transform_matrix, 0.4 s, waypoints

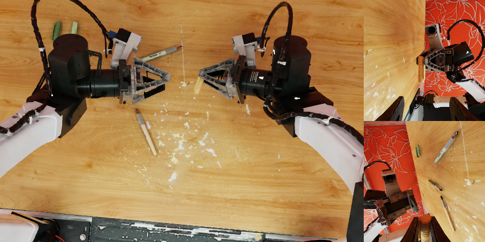R 381 -32 116, 17 93 -32, -16 -30 -94, 16. L 349 58 144, 18 -96 -22, 2 -22 98, 61. Camera 157 -4 754, 18 2 -98, 9 -100 0
right matrix: 0.973 -0.158 0.168 0.381 -0.209 -0.297 0.932 -0.032 -0.097 -0.942 -0.322 0.116; gripper: 0.016
left matrix: 0.984 0.024 0.178 0.349 0.179 -0.221 -0.959 0.058 0.016 0.975 -0.221 0.144; gripper: 0.061

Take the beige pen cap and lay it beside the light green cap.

right matrix: 0.986 -0.048 0.162 0.385 -0.168 -0.177 0.970 -0.003 -0.018 -0.983 -0.183 0.154; gripper: 0.000
left matrix: 0.982 -0.007 0.188 0.353 0.184 -0.179 -0.967 0.036 0.040 0.984 -0.174 0.155; gripper: 0.062
